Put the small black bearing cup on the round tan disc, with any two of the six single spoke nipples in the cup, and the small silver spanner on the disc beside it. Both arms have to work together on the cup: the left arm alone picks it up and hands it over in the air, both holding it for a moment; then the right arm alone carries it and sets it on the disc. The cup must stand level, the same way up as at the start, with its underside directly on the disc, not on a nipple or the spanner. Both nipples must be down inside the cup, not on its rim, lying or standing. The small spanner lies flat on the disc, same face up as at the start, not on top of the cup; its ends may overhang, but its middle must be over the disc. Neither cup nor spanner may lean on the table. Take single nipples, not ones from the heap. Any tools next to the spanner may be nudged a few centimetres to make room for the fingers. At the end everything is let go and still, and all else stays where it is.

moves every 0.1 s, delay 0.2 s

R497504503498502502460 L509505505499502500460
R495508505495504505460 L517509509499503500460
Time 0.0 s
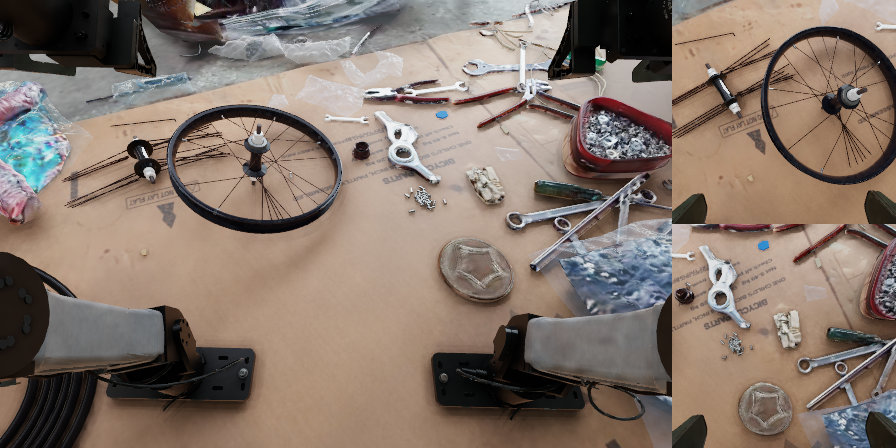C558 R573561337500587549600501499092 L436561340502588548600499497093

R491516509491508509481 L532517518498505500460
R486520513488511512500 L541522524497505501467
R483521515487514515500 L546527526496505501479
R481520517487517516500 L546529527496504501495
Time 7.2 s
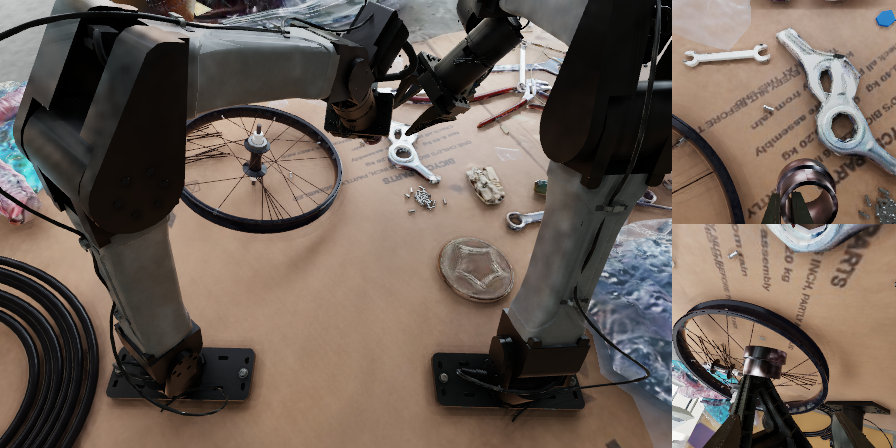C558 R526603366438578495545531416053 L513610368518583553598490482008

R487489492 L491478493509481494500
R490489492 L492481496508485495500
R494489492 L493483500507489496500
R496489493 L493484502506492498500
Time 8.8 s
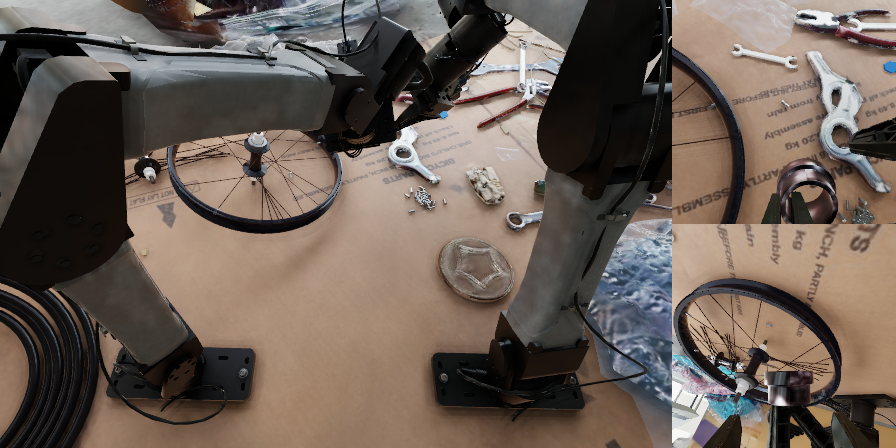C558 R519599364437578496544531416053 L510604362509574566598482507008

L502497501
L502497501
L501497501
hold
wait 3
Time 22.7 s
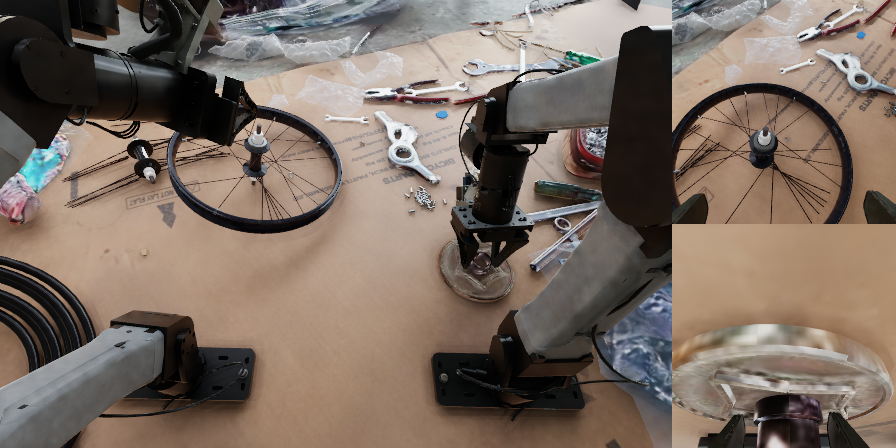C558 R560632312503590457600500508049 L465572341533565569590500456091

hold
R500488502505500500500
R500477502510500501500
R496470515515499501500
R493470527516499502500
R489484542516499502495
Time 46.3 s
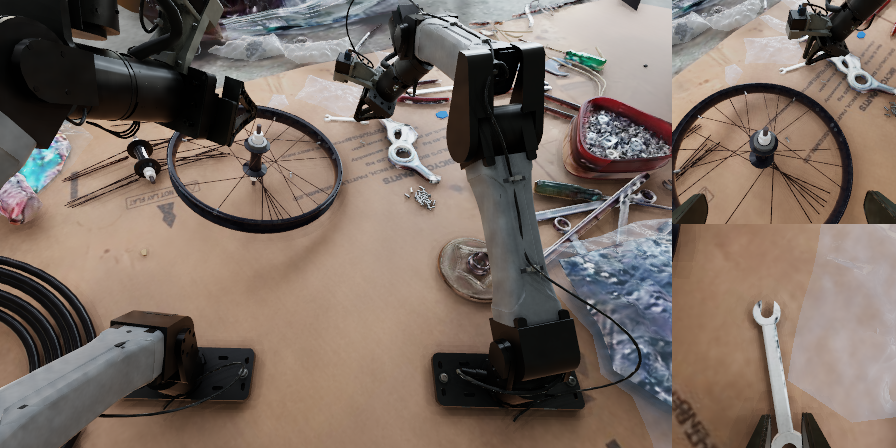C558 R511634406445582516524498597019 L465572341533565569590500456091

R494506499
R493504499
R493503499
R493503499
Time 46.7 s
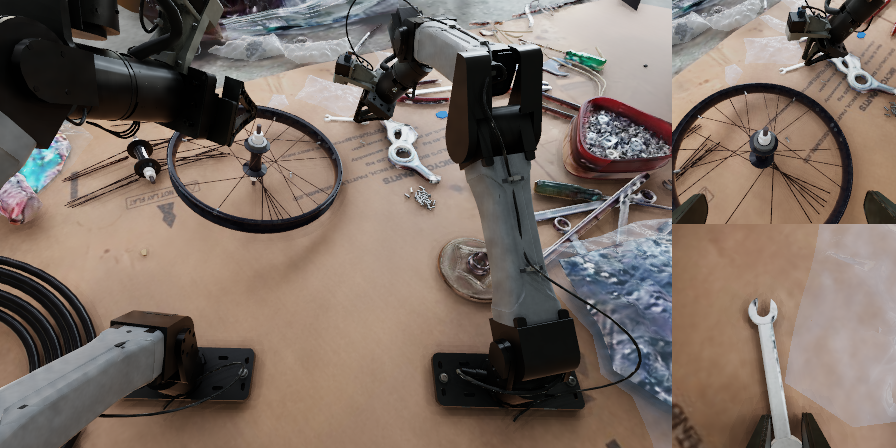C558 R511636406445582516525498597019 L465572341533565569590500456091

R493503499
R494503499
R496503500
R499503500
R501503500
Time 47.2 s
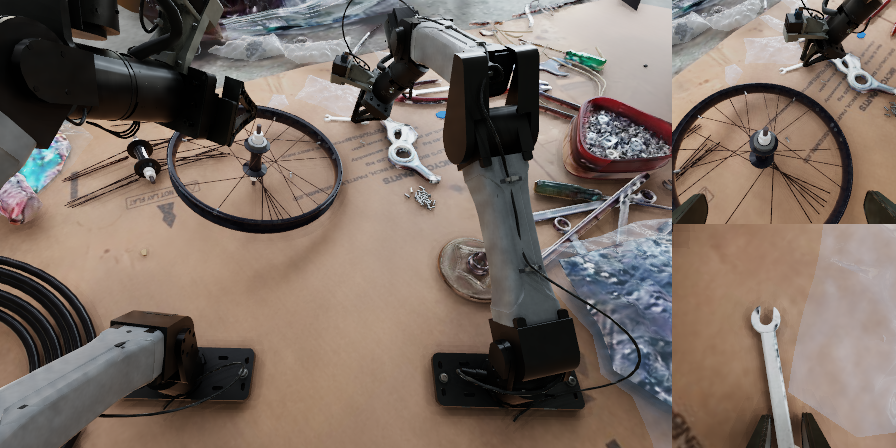C558 R510636406446582516525497597019 L465572341533565569590500456091

R501503499
R501503499
R501502499
R501503499
R501502499
R501502499
R501502499
R501502499
R501502499499500500494
R501502499499500500494
R501502499500500500491
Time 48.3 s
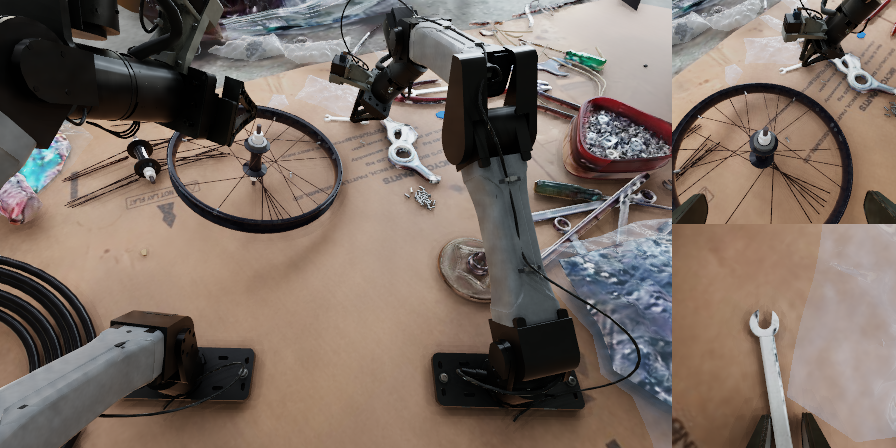C558 R509636407446582516525497597018 L465572341533565569590500456091

R501502500500500500492
R502502499500500500494
R502502499500500500495
R501502499499500500495
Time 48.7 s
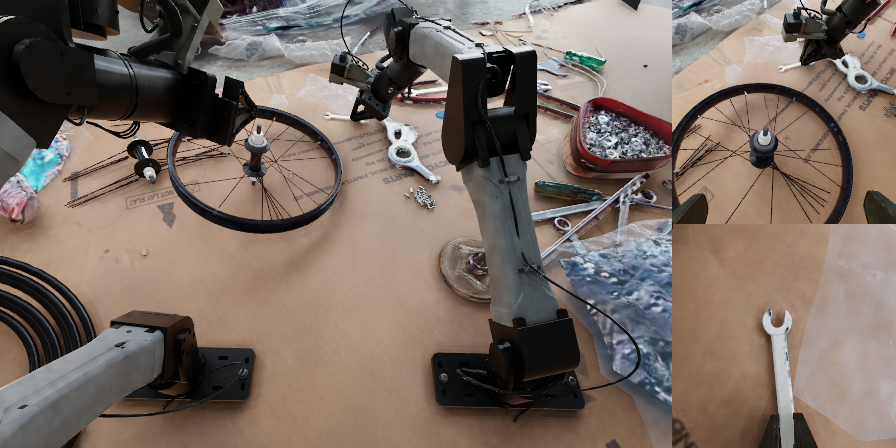C558 R509636407445582516525497597009 L465572341533565569590500456091

R501502498499500500495
R501502499499500500504
R501488498501500500500
R501474498503500500500
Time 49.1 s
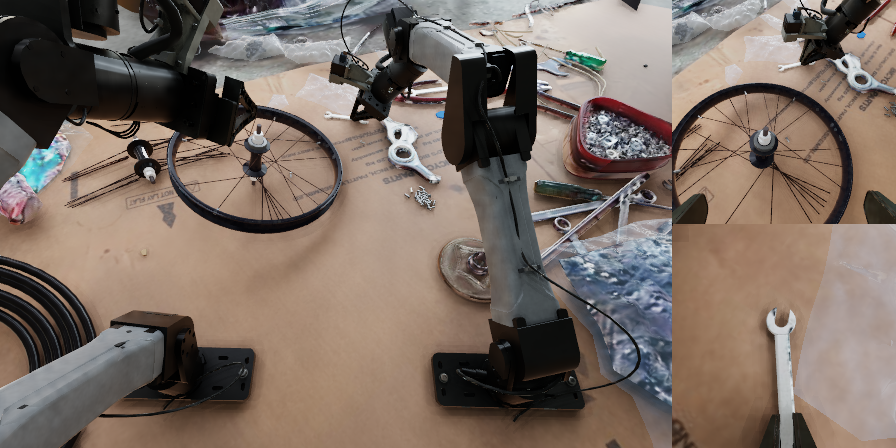C558 R509636407445582516525497597009 L465572341533565569590500456091

R501455496505500501500
R501436496507500502500
R507422485508510502500
R511410474510520503500
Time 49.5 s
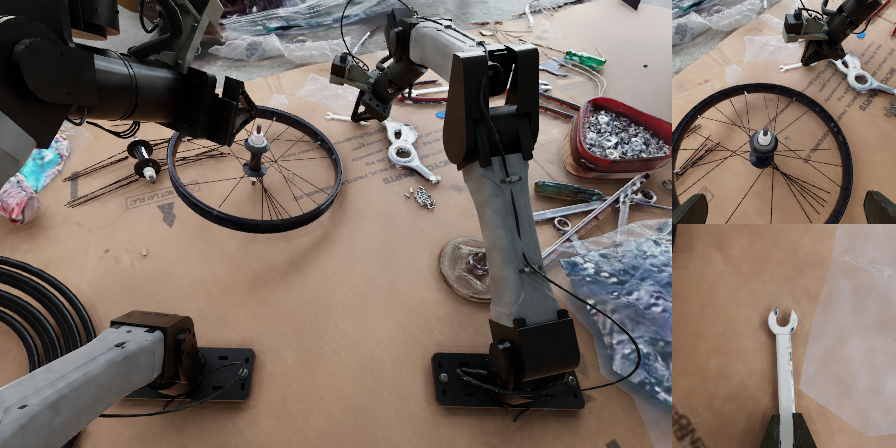C558 R510635405446583515525499597009 L465572341533565569590500456091

R518416460508528504500
R521430452506532504500
R522456444503534504500
R523475442501534504500
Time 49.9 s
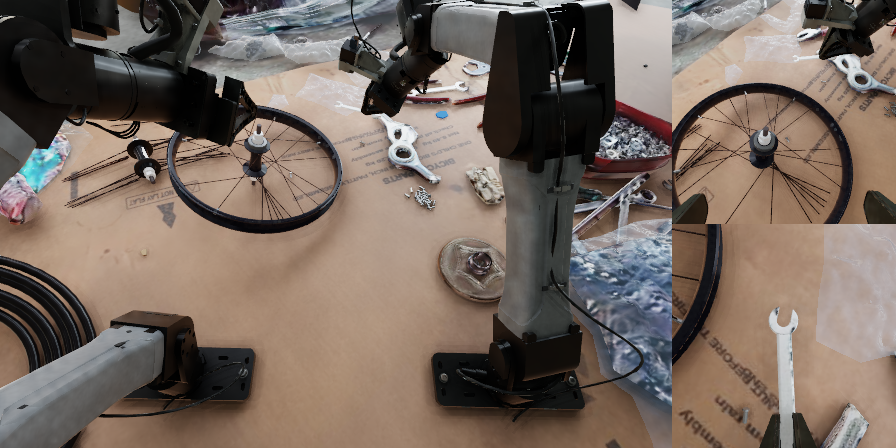C558 R515620394451583529542493590009 L465572341533565569590500456091

R525482442500534504500
R526480445501535504500
R526478447504535504500
R526478449505535504500
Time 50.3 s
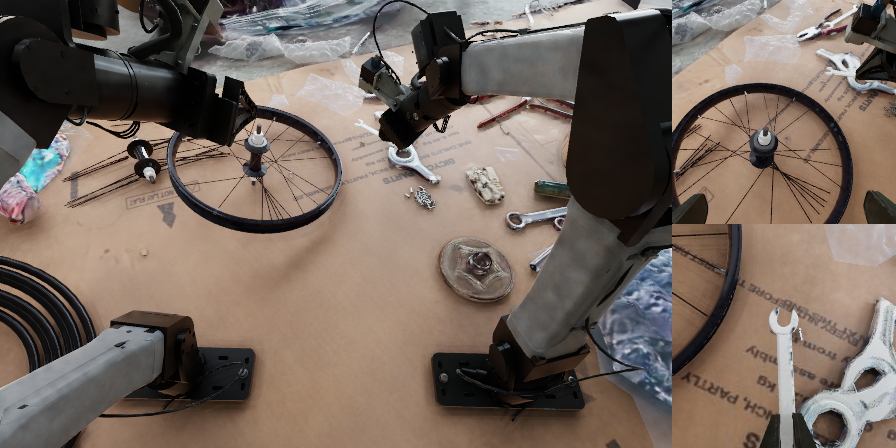C558 R524619371464584541569495572009 L465572341533565569590500456091

R527480449505535504500
R528482450505536504500
R529485449505536504500
R530487449506537504500
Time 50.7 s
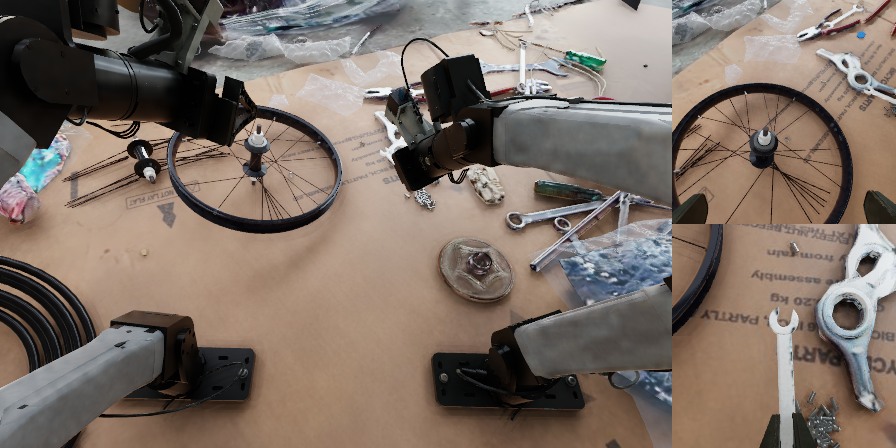C558 R531618350479584549588495547009 L465572341533565569590500456091

R530489451506537504500
R530490453507537504500
R527495462508535504500
R524499469509533505500
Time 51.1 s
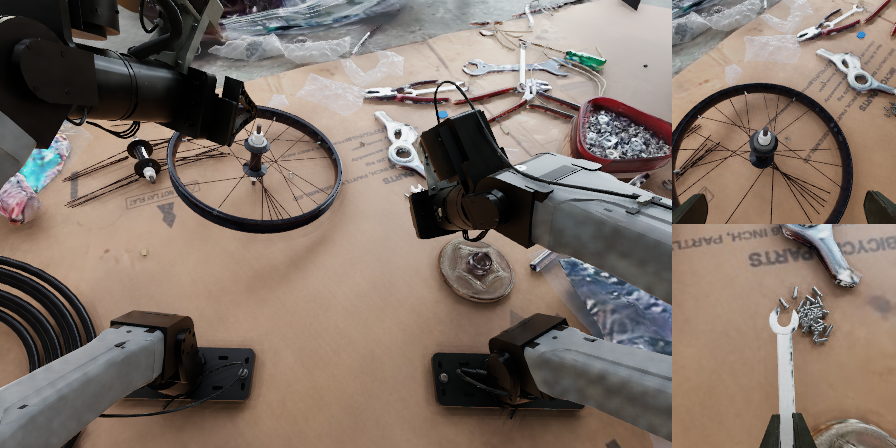C558 R540620328497586551598493518009 L465572341533565569590500456091

R519502478509530505500
R515503484509526505500
R510499492509521506500
R508497496509516506500
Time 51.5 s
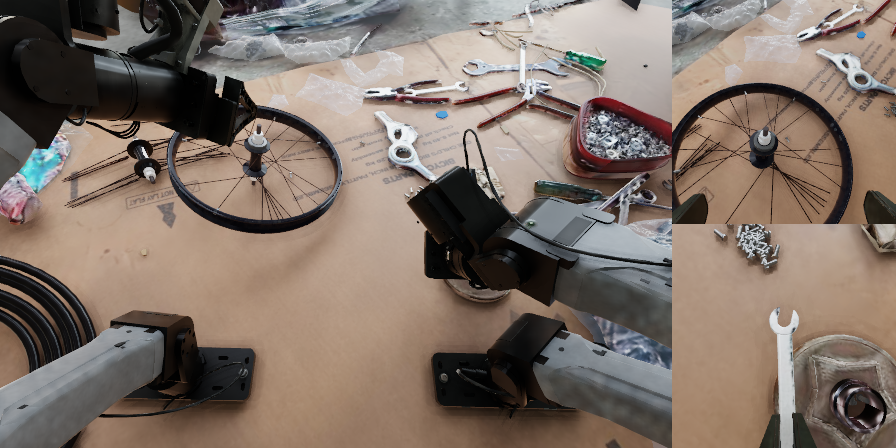C558 R547624314512586550599491492009 L465572341533565569590500456092

R504492501508511505500
R502491503507507504500
R500490504506504503500
R499491504505503503500
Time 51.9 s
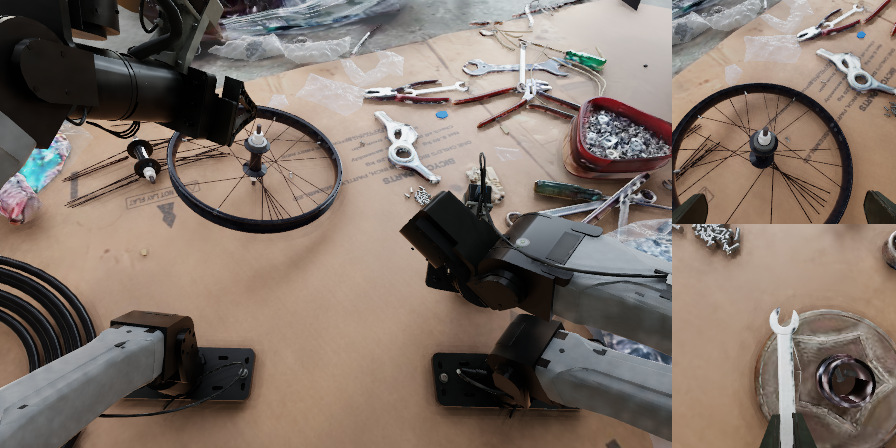C558 R549626311518584551597493478009 L465572341533565569590500456092

R499491504505502502500
R499491504505501502500
R499492504504501502500
R499493503503501502500
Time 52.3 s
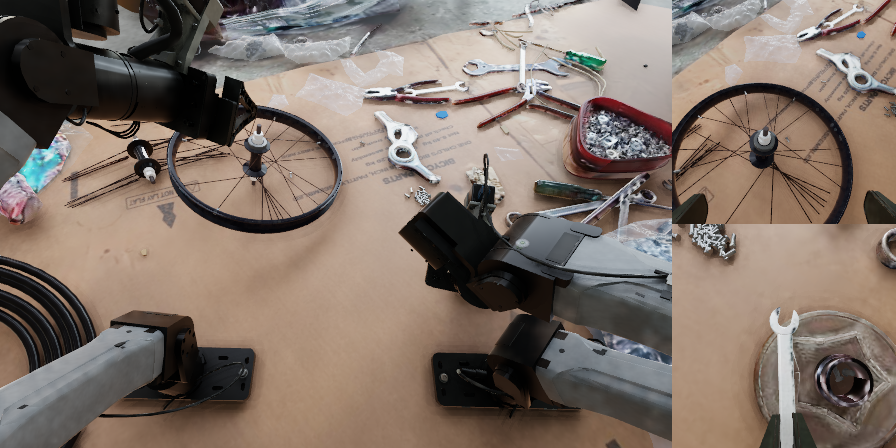C558 R549626311518583552597494476009 L465572341533565569590500456092

R499495502
R498496502
R498497502
R498497502
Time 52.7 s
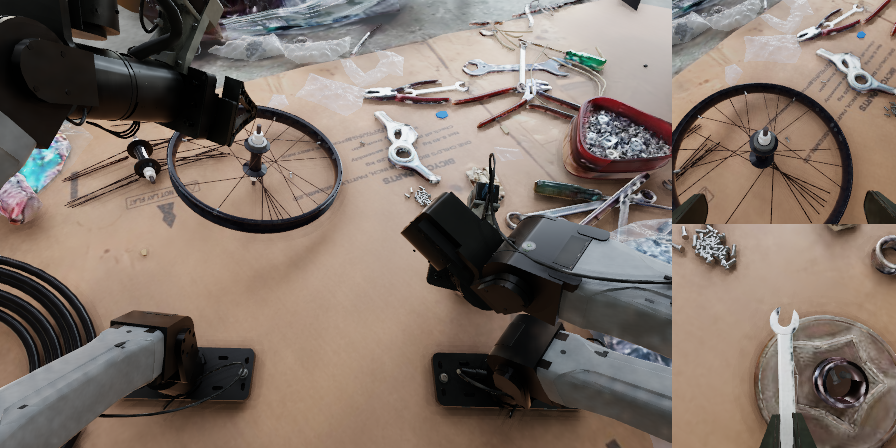C558 R549625312518582554597496475009 L465572341533565569590500456092

R498497502
R498497502
R498497502
R499498501
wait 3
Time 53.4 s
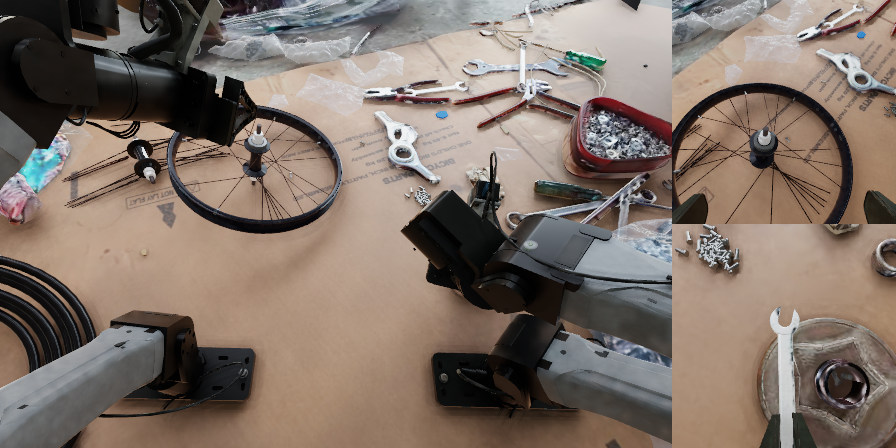C558 R549624312517582554597497474009 L465572341533565569590500456092

hold
R498507500500499500500
R497514499
R499517498499498499500
R504522494497498497500
R506523493497499496500
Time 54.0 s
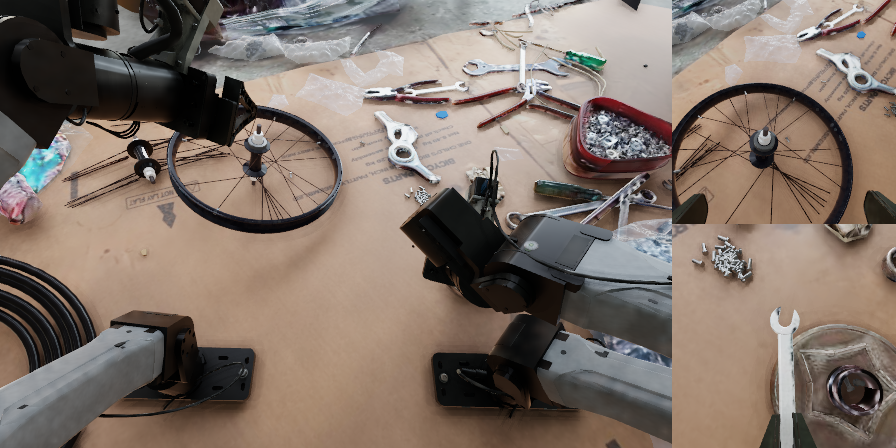C558 R547624314514581557597501475009 L465572341533565569590500456092

R506522493497499496500
R506520493497499496500
R506519494497499497500
R506520494497499497500
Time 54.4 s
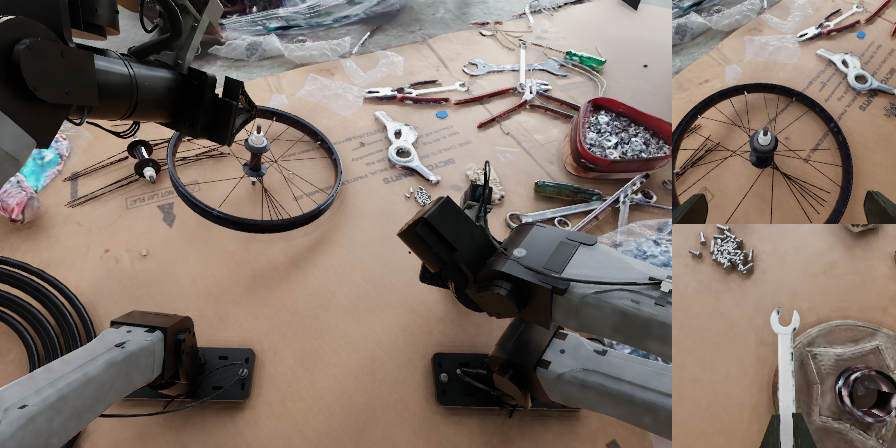C558 R547627314514581557597501476009 L465572341533565569590500456092

R507520493497499496500
R508518492496499496500
R507515493497499496500
R506513493497499497500
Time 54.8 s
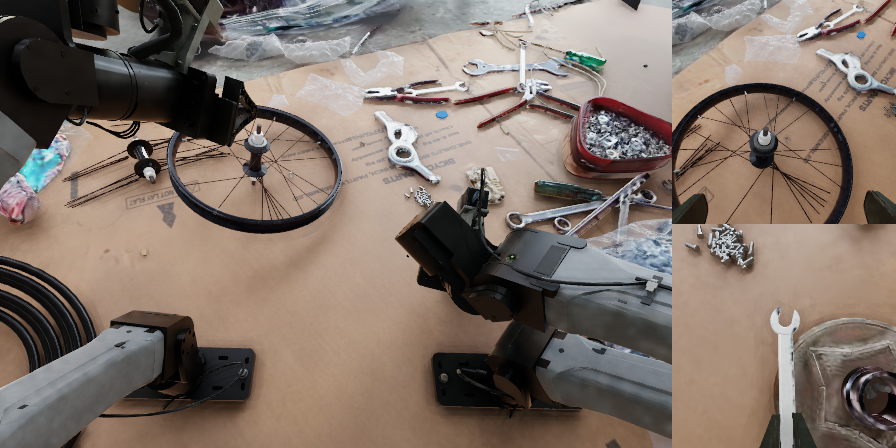C558 R546629314514581557597501476009 L465572341533565569590500456092

R507513493497499496500
R507512493497499496500
R507512493497499497500
R505509495498499497500
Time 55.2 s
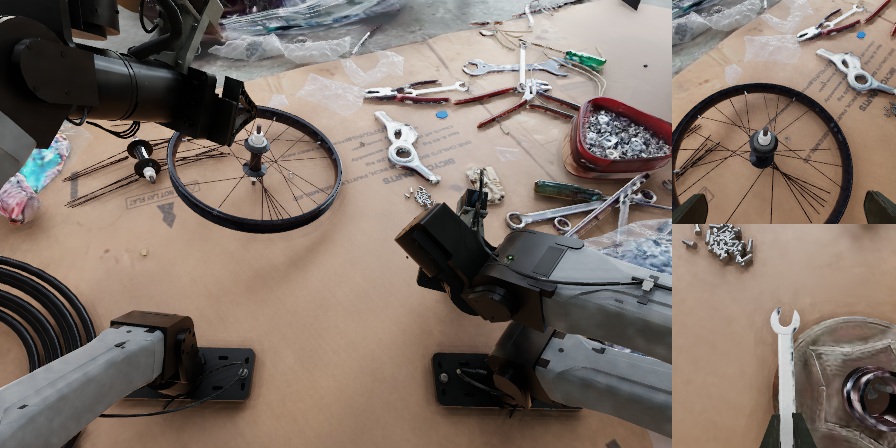C558 R547630314514581557597500476009 L465572341533565569590500456092

R503505497
R501502499
hold
hold
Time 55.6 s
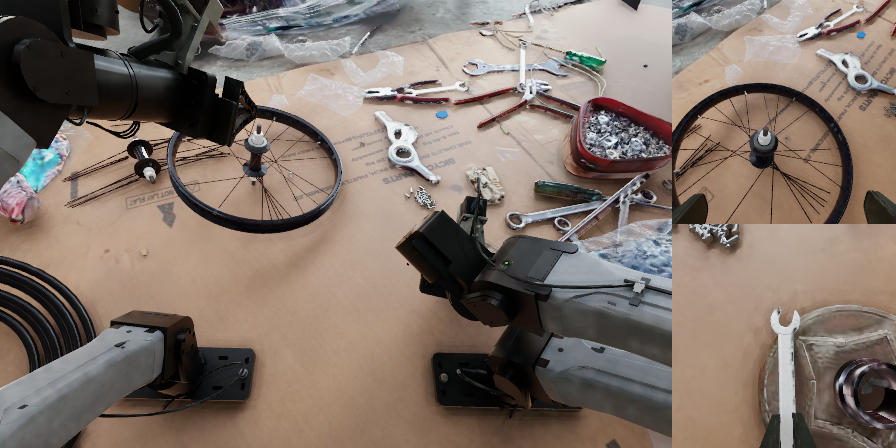C558 R548633312516582555597497476009 L465572341533565569590500456092

R500500500500500500514
R500500499500500500507
hold
hold
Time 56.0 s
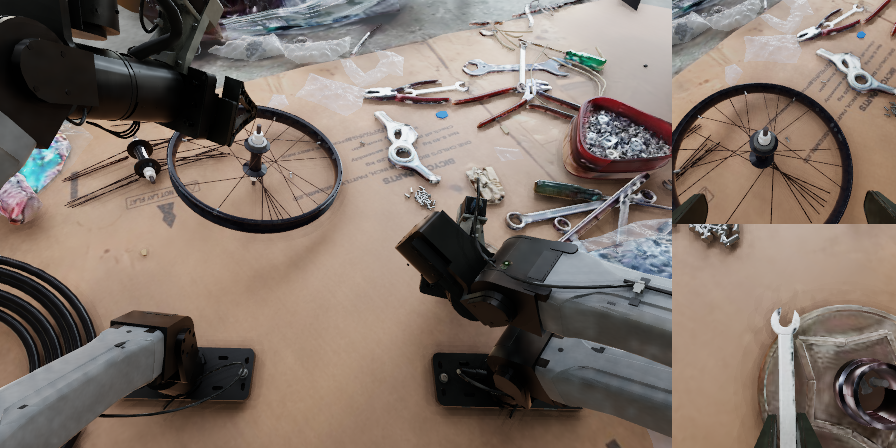C558 R548633312516582555597497477015 L465572341533565569590500456092

hold
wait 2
R499490501504501505500
R498480503509501511500
R496471504514501516500
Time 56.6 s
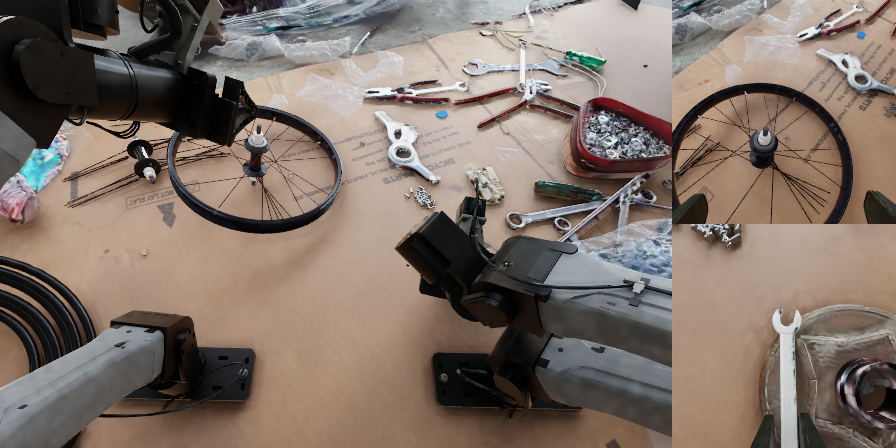C558 R548633312516582556597497477016 L465572341533565569590500456092

R497468503515501518500
R510466495506501507540
R521463489496501496540
R521456490494500493540
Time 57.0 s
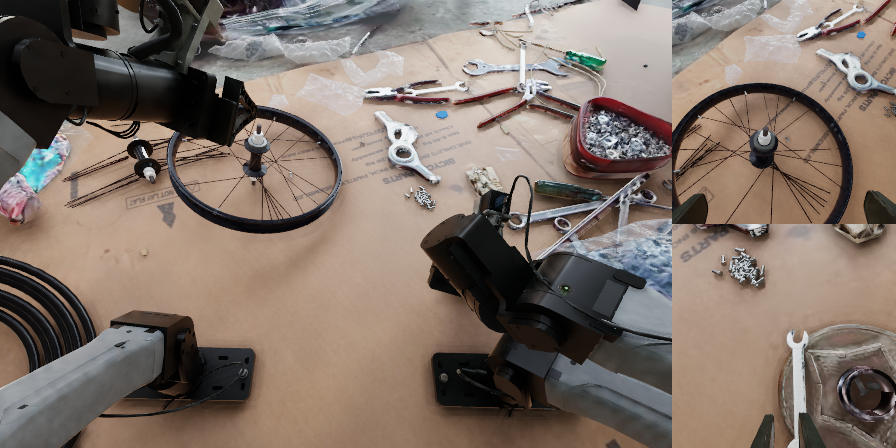C558 R548624312504575566596514478026 L465572341533565569590500456092

R516452493495499495538
R513462493495498495526
R510468494495498496508
R506476496496497497500
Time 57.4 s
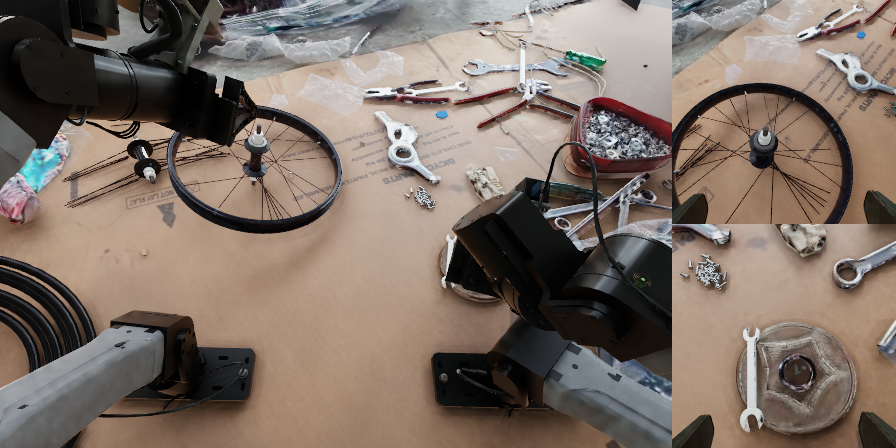C558 R557613307514579560597502474088 L465572341533565569590500456092

R503480498497498499500
R499486499498498501500
R497490500
R497492500
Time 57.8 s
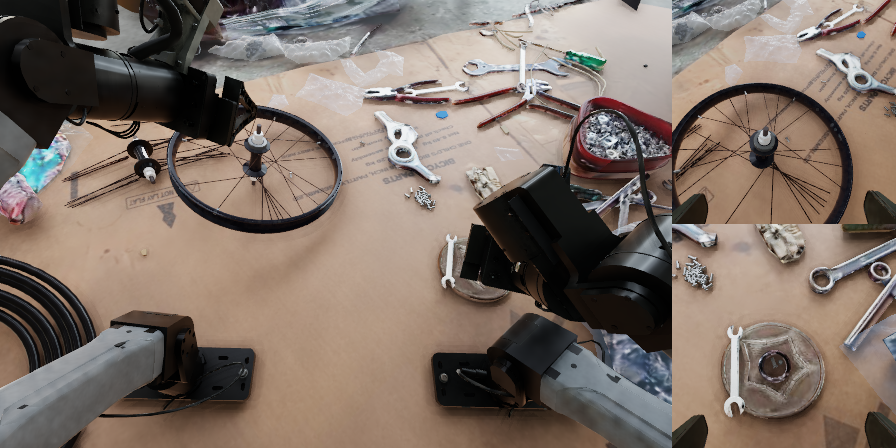C558 R561608305518581556597496475092 L465572341533565569590500456092

R497492501
R497491501
R497491501
R498494501
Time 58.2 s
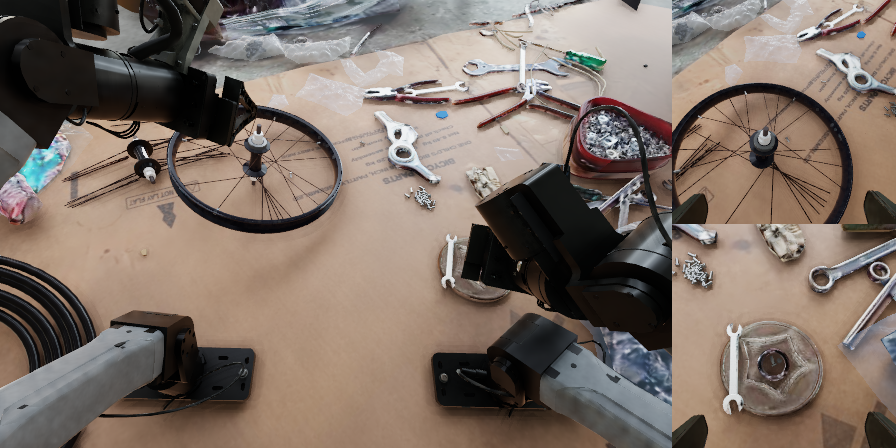C558 R560607305518581555597495476092 L465572341533565569590500456092

R499497500
hold
hold
hold
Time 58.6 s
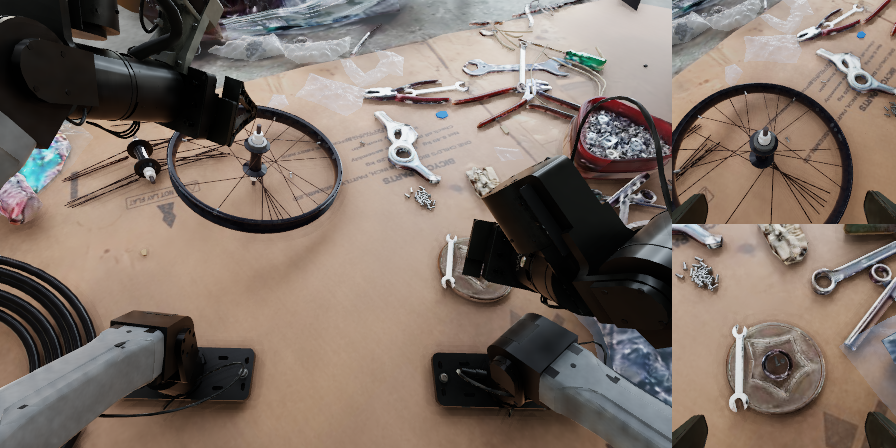C558 R560605305516582555597497476092 L465572341533565569590500456092

hold
hold
hold
hold
